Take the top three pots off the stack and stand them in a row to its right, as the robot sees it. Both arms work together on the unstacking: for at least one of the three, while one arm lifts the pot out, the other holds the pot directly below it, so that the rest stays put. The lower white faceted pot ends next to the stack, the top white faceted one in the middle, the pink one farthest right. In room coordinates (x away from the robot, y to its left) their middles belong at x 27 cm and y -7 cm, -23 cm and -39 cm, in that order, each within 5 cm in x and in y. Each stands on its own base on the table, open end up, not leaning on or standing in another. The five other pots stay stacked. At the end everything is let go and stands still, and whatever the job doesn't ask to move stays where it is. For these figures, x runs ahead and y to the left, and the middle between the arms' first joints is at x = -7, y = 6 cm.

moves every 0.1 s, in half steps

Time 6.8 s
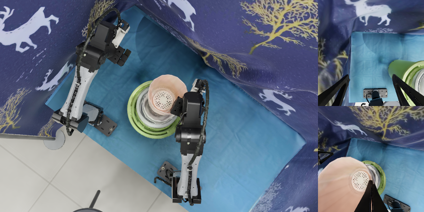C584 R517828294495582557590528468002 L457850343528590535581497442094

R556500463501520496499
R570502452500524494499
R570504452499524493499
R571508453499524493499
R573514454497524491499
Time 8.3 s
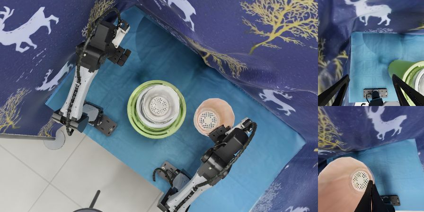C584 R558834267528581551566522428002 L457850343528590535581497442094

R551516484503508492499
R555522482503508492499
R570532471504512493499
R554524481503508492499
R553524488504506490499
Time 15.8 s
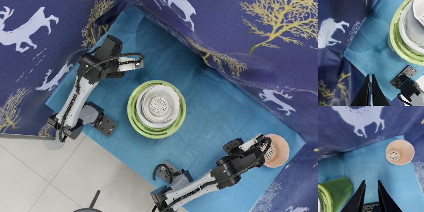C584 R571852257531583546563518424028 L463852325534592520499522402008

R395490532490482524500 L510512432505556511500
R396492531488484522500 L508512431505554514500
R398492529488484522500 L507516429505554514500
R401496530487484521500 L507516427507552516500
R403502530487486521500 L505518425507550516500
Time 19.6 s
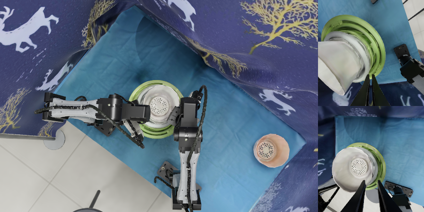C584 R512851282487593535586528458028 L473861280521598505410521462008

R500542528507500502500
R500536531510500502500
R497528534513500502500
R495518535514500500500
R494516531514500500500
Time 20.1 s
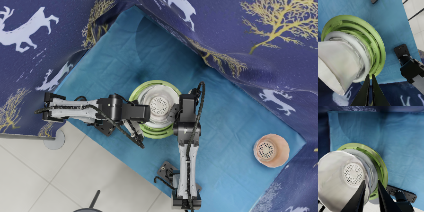C584 R512861285487593533586527457028 L473861280521598505410521462008

R497502525513500502495
R500492517511500500495
R501486513511500500500
R501486510510500502500
R501488507508500500500
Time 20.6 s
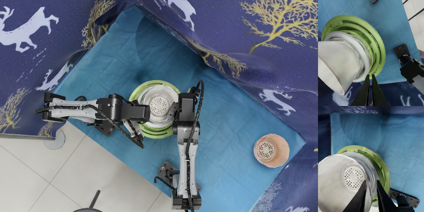C584 R512862287487593536587528458024 L473861280521598505410522462008

R500488506507500502500
R501490504506500500477
R500494503504500501477
R500496503503500500492
hold
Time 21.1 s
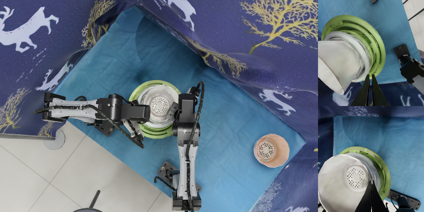C584 R511861287487592538586529459002 L473861280521598505410522462008

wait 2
R501500501500500503499
R504500501501502507499
R504502501501502510499 L511500503
R507502502501500513499 L524502507500500503500
R504500501501500513499 L534502509
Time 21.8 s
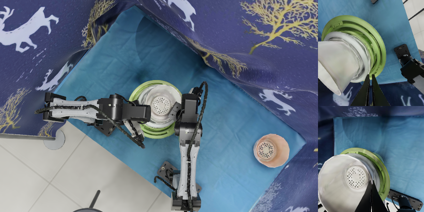C584 R513861288485591539584532457002 L474862280520598505410521462008

R500500503503498511499 L538500511
R499500501501498510499 L537494509500500500500
R499500501501496507499 L527490507
R497498500501496507499 L525490506
R496498501 L524492507
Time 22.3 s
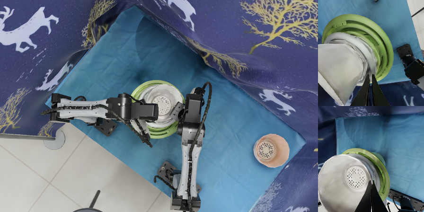C584 R514861288481590539583536457002 L478863281518598506409519463008

R496500501 L525492509
R496500501 L525492509497498500500
L520492506
L514492503
L508492500
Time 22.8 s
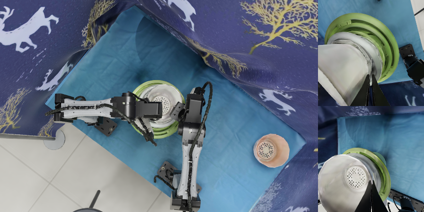C584 R513861288479590539583537459002 L481863282517598506409518462008

L506492500
L506492500
L506492500
L506494500
L503498497
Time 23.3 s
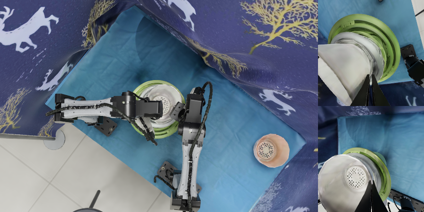C584 R513861288479590539583538459002 L482862282519598506410519462008

hold
hold
hold
hold
hold
L503504503501504499500
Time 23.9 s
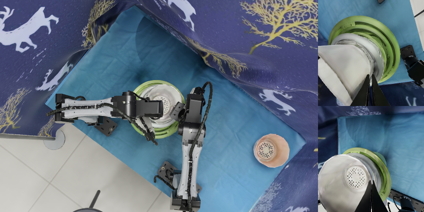C584 R513861288479590539583538459002 L482862282519598505410519462008

L504508504
L506512506501506499500
L506516506501508501500
L504522504501506501500
L501526501
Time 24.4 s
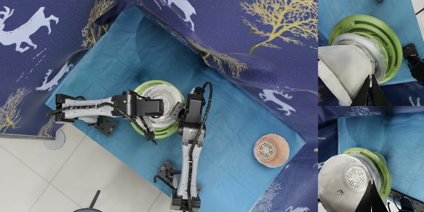C584 R513861288479590539583538459002 L483863283519598505408519465008

L499528501
L499524501
L499522501
L497520500
L496520501
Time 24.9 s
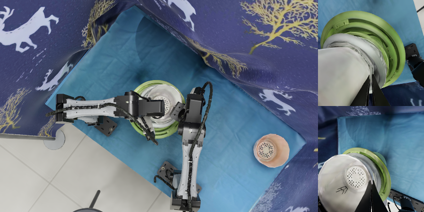C584 R513861288479590539583538459002 L483867283517598505408518466008

L496520501
L500500500
hold
hold
hold
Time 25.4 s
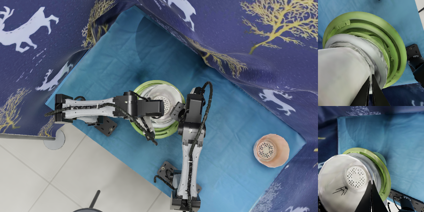C584 R513861288479590539583538459002 L483867283519598505408520466008

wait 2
L500506500
L500510500
L497516500
L494522500
L494522500
L500500500500500500500
hold
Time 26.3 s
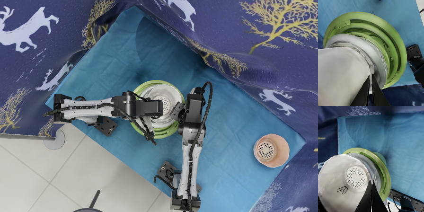C584 R513861288479590539583538459002 L483867283521598505408521466008

hold
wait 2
L500498500
L500492500
L494492500
L490494501
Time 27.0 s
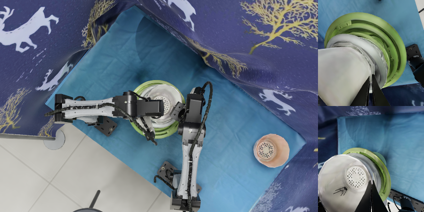C584 R513861288479590539583538459002 L484866283520598505408520466008

L489502500
L492508500
L492512500
L490518501
L492520500
L494518500
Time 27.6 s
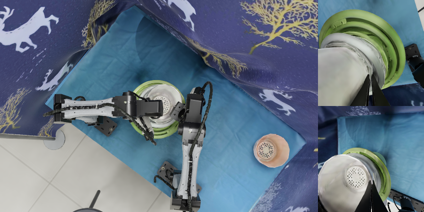C584 R513861288479590539583538459002 L482868283519598505408519466008

L497512500
L494510500
L494508500
L494506500
L494506500
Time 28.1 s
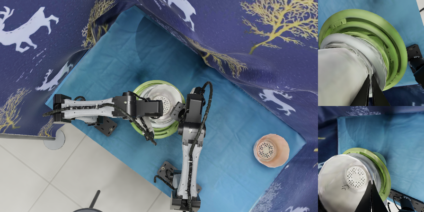C584 R513861288479590539583538459002 L483869283520598505408520466008

L492506500
L494504500
L494502500
hold
L497502500
hold
L497500500
L497498500
L497496500
L496496499
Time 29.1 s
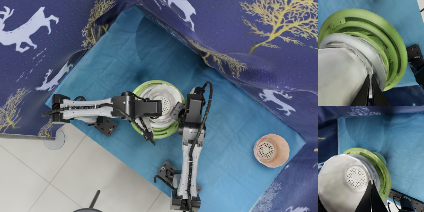C584 R513861288479590539583538459002 L482869283521598505408521466008

L496496499501500499492
L496496499501500499492
L497498500
L499496501
L500496500
L500496500
L500496500
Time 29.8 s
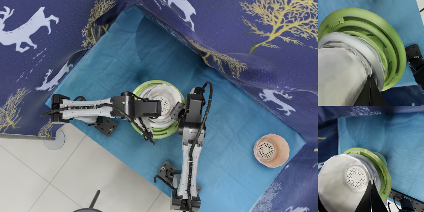C584 R513861288478589539583538459002 L482869283520598505408521465002

hold
hold
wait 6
R503494500501502496499
R504488501503500494499
R507482502503500492499
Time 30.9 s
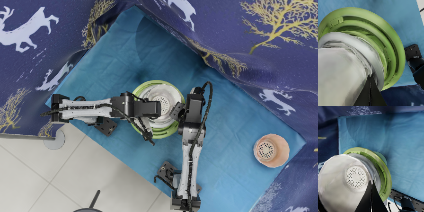C584 R513861288478589539583538459002 L481869283520598505409521465002

R511478503504502490499
R511474503507502485499
R508474503507502482499
R508474503509502480499
R511470503512504480499
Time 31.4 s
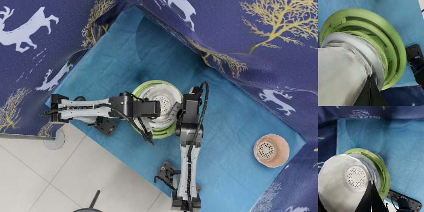C584 R513859288485590540586532460002 L482868283522597506409523465002

R510466502513504479499
R510466502514504480499
R514460503516504479499
R517458503517504480499
R515456504519504479499
